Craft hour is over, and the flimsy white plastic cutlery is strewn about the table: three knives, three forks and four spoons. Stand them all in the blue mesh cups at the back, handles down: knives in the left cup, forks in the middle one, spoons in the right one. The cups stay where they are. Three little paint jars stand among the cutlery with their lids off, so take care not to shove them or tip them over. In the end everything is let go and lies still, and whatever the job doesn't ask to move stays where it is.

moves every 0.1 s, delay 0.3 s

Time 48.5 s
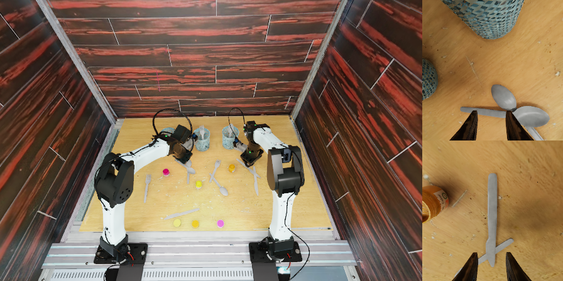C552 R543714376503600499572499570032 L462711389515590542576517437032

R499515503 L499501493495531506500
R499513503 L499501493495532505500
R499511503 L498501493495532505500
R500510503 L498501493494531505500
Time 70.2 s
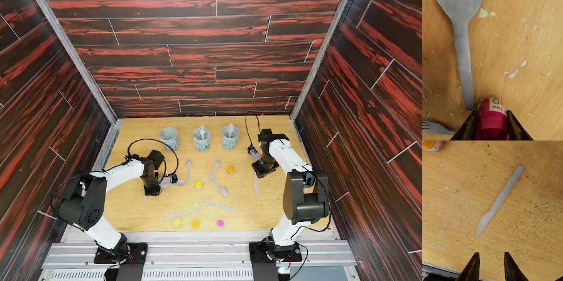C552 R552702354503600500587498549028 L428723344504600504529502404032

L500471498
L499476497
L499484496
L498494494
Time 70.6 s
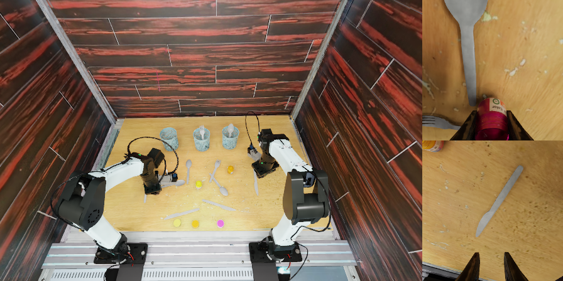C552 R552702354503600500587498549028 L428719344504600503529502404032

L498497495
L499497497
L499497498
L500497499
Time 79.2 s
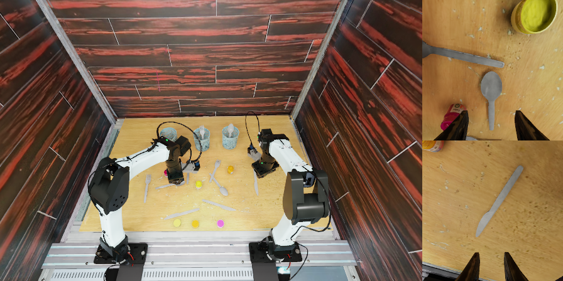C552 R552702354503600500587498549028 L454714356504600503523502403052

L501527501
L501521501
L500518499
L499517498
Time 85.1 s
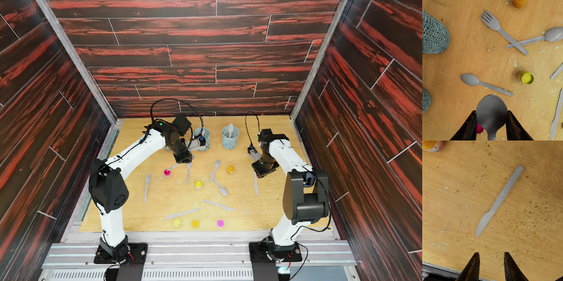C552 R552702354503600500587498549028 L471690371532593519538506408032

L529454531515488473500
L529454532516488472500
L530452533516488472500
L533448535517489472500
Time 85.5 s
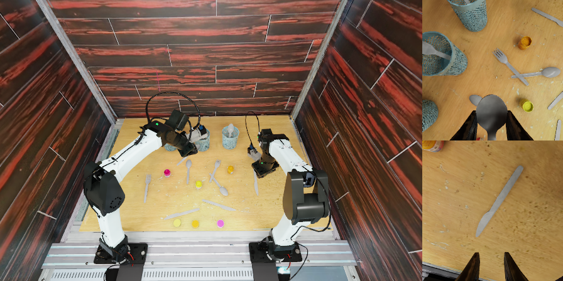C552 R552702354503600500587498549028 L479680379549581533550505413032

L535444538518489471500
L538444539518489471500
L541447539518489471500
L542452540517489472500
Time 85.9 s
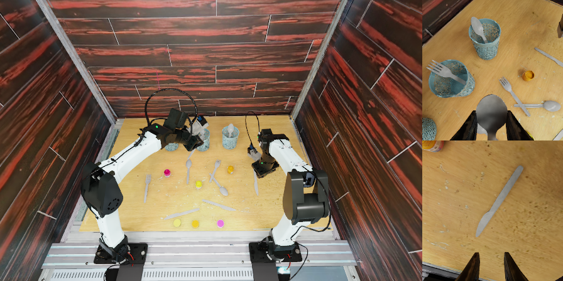C552 R552702354503600500587498549028 L487673388559565547561502421032

L540455543516488473500
L535451545516486472500
L532444544518486471500
L527441541519486471500
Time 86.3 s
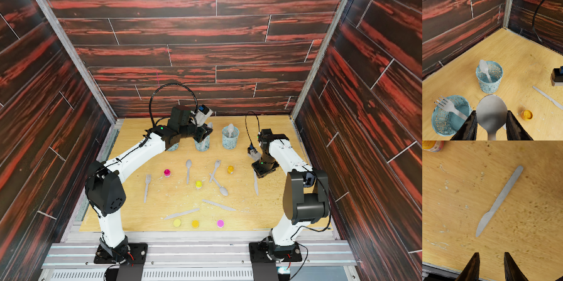C552 R552702354503600500587498549028 L498662397567544560568496427032

L524442538519486471500
L522459533515489477500
L521475529512492484500
L521488527509495489500
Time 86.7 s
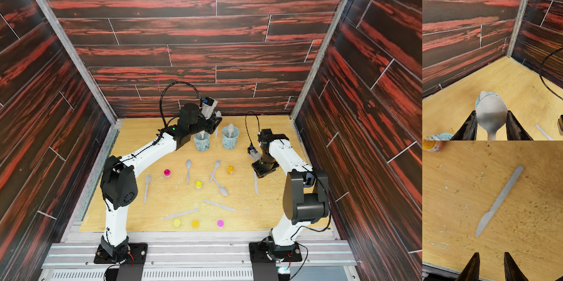C552 R552702354503600500587498549028 L509653409567523570574488433032

L522495527507496492500
L520501523506497494500
L517505519505497495500
L513511513504497496500
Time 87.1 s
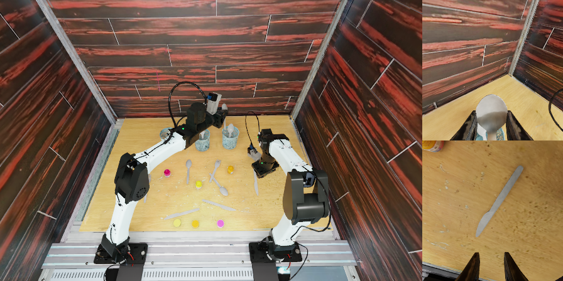C552 R552702354503600500587498549028 L516651418565509575576483437032

L510512511505498496500
L508512509505498495500
L506511508506498495500
L504520505505498496500
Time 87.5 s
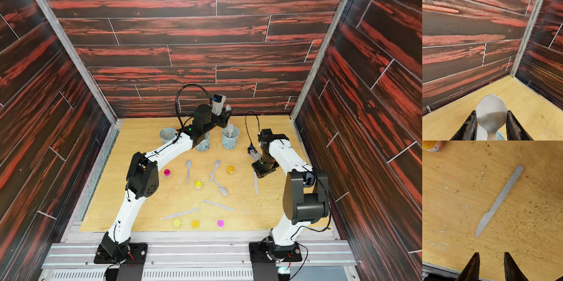C552 R552702354503600500587498549028 L520658423564509576576483437032

L503531502502498498500
L503527501502498499500
L503529501501498499500
L504526501502498499500
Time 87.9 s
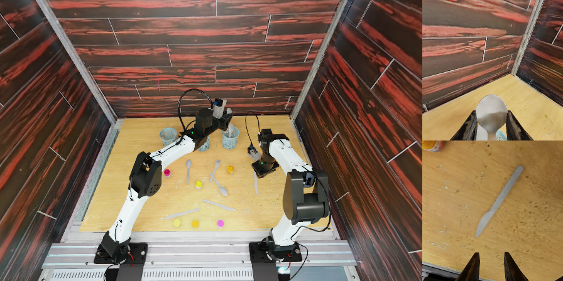C552 R552702354503600500587498549028 L521664424564508576576483437032

L503519502502498498500
L504519503502498499500
L503518503502498499500
L503517502502498499500
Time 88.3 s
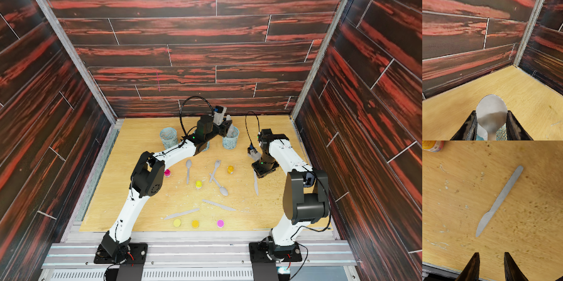C552 R552702354503600500587498549028 L522675423564513576576483438032

L503513502502498499500
L503512502502498499500
L503510503503498498500
L503510503503498498500
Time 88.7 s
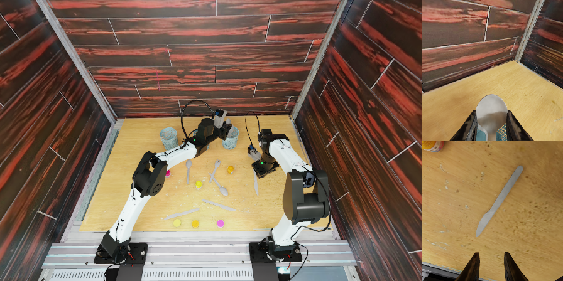C552 R552702354503600500587498549028 L522681423564515575577483438032

L503511503502498499500
L502509502502498499500
L502508502502498499500
L503509502502498499500
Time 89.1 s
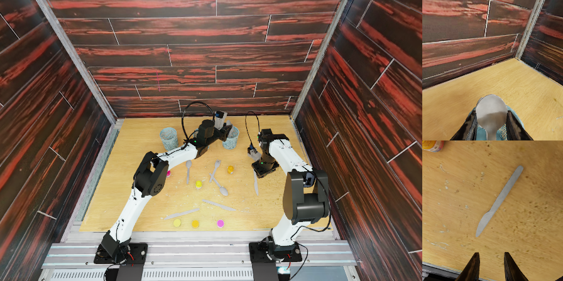C552 R552702354503600500587498549028 L522684423564516575577483438032

L503509502502498499500
L503509502502498499514
L502506502503498498512
L502503502503498498508
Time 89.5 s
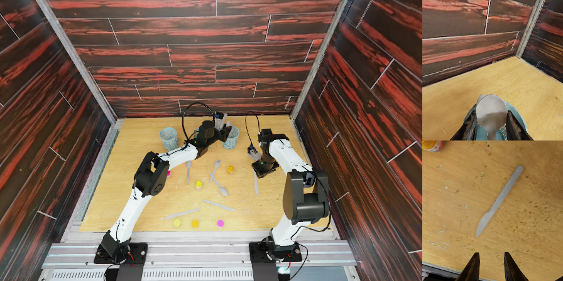C552 R552702354503600500587498549028 L522686423564517575577483439032

L502502502503498498500
L502502502503498498500
L501500502
L500499501
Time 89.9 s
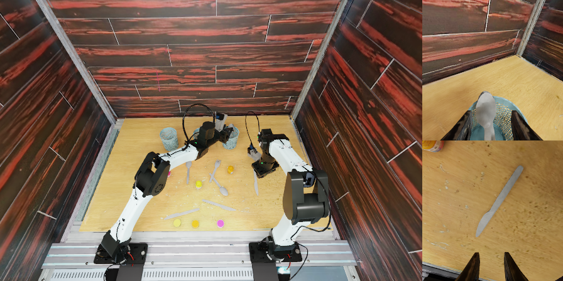C552 R551702354503600500587498549028 L522687423563517575577483439044

L499498501
hold
hold
hold
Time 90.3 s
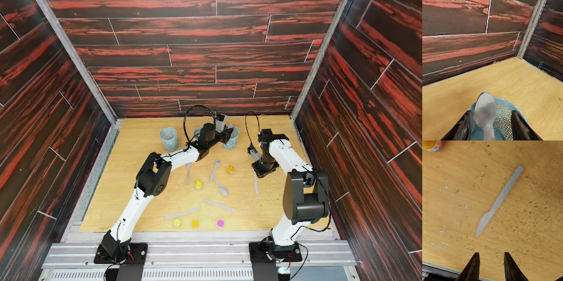C552 R551702354503600500587498549028 L523688423563515577578483439044

hold
L497493497499501502500
L494485493499502503500
L488477481497507509500
L482463471497511514500
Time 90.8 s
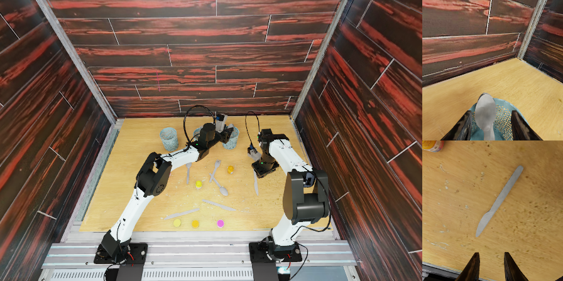C552 R551702354503600500587498549028 L523688423563514577578483440044

L482459459498515518500
L483461455499517518500
L486472465500513515500
L488489463499514516500
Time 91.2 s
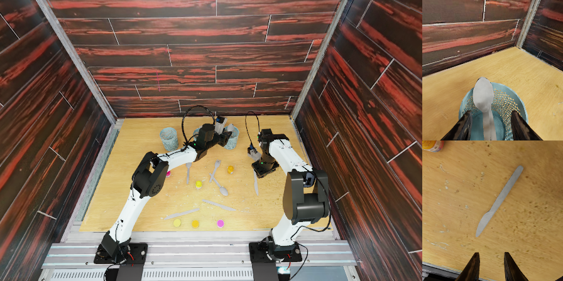C552 R551702354503600500587498549028 L520689417565525572576487437044

L489501458497514518500
L491502462497513516500
L492495461498513515500
L495490456499515515500
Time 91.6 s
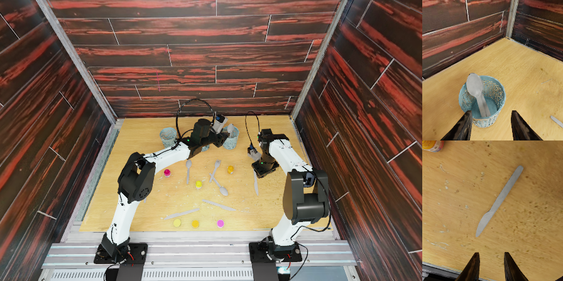C552 R551702354503600500587498549028 L516683407568535564569497428044

L497489460499514513500
L498492456499515514495
L497496454498515515495
L495496461498513513495
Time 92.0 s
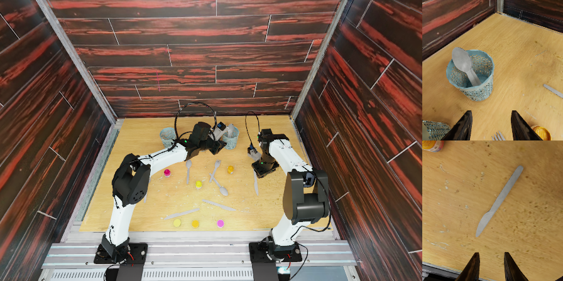C552 R551702354503600500587498549028 L513689397568549555561504421044

L495497458498514514500
L495499456498515515500
L494496462498513513500
L495498458498513514500
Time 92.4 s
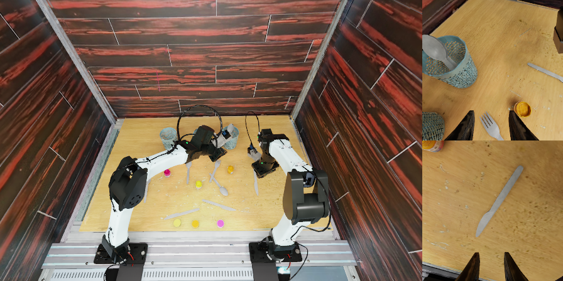C552 R551702354503600500587498549028 L514692385566560545551509414038

L494500456498514516500
L494495464499511513500
L494496462499512514500
L494495461499513515500
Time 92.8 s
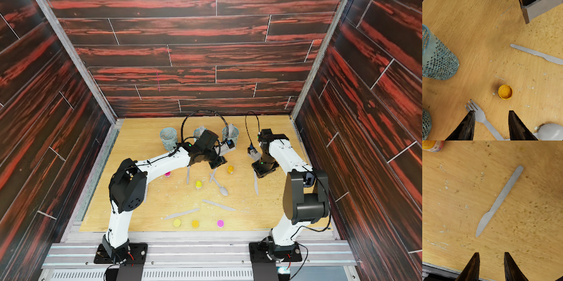C552 R551702354503600500587498549028 L514697374562570535538512408037

L495491469499511513500
L497492466499512514500
L497497463498513515500
L494501469498511514500
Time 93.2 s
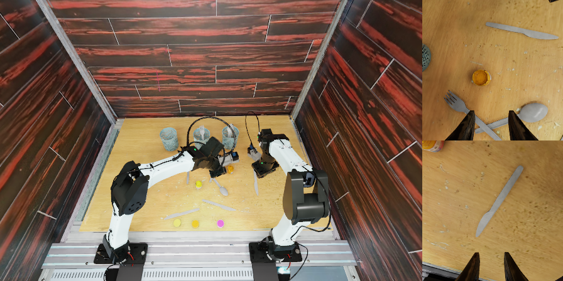C552 R551702354503600500587498549028 L513703362554580526525514404037

L493509464497512516500
L493515462496512519500
L493513469496510517500
L493513465496512518500
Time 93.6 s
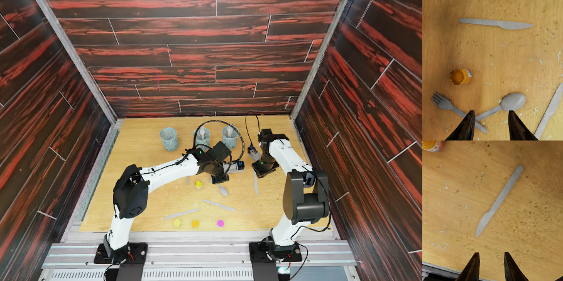C552 R551702354503600500587498549028 L514702352547586520513516402037

L491512466496512518500
L490509470496510516500
L491509470496510516500
L489507473496509516500
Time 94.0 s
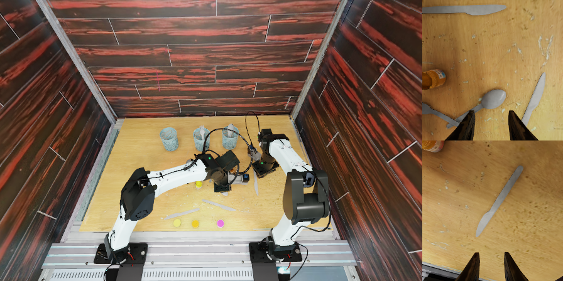C552 R551702354503600500587498549028 L514708342536592513500514401037

L489505478496509515500
L488503480496508513500
L487502484496506511500
L487500485496506511500
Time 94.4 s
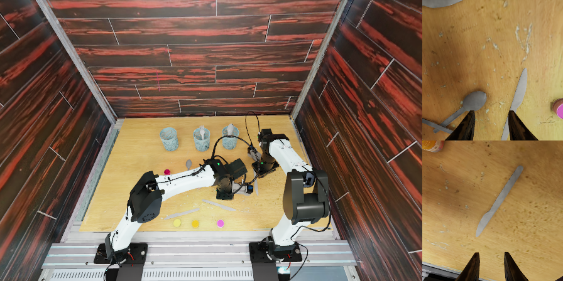C552 R551702354503600500587498549028 L514712334526596509489512401037

L489499486497507512500
L490499486496508512500
L488500484496508513500
L485501484496508514500
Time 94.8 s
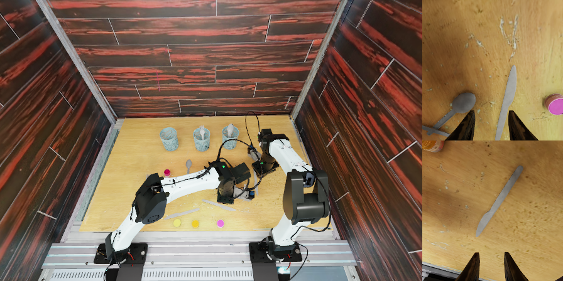C552 R551702354503600500587498549028 L513713331518598506483509402037

L485499487496506512500
L485497490497505509500
L486496493497503507500
L487495494497502506500
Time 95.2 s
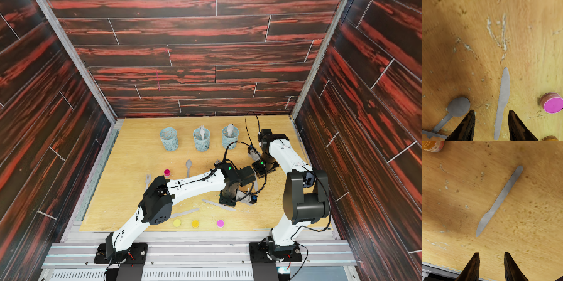C552 R551702354503600500587498549028 L514715328512599504477507403037

L488495494497502505500
L489495495498502505500
L491496496498501504500
L493496497498501503500
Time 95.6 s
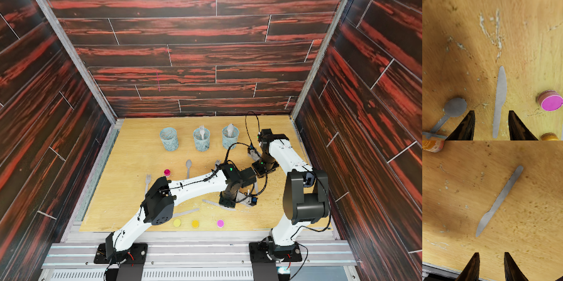C552 R551702354503600500587498549028 L513715327509600503475505403037

L496498498
L497500498
L499501499
hold
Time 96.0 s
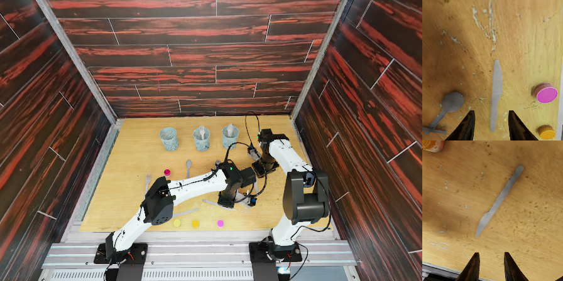C552 R551702354503600500587498549028 L511714326506600502473503404037

hold
hold
hold
hold
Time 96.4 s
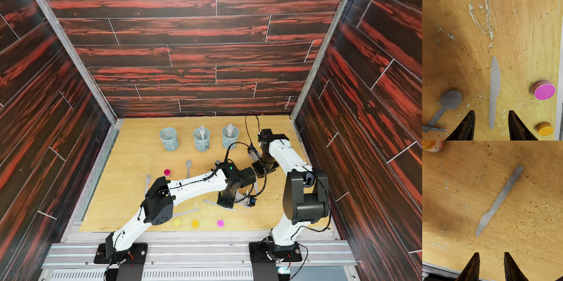C552 R551702354503600500587498549028 L510713326505600501473502404037

hold
L502504498
L502507496500501499500
L502514495
L501520493500502500500
L502524493
L503527495500503499500
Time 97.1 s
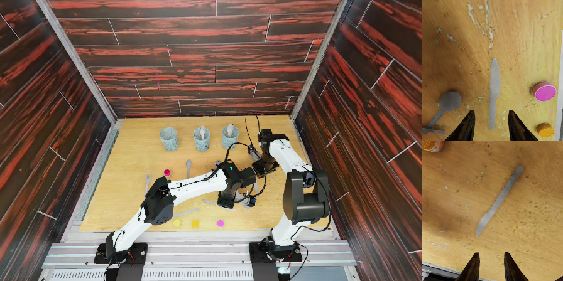C552 R551702354503600500587498549028 L510715326505600501473502404037

L503523497
L503519498
L503515498
L502513498
